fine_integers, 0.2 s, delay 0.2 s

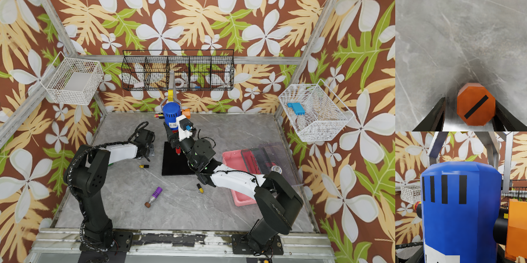R 354 37 352, 79 55 28, 57 -82 0, 62. L 429 228 16, 51 17 -84, 27 -96 -3, 55. Camera -127 -66 871, 64 1 -77, 2 -100 0
35353,3653,35206,-15661,-4898,-20841,6195,42929,22820,1572,-28925,-3777,-8420,5514

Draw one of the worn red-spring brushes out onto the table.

35347,3664,35214,-15657,-4907,-20848,5027,41425,21367,8747,-29493,-161,-9267,5560
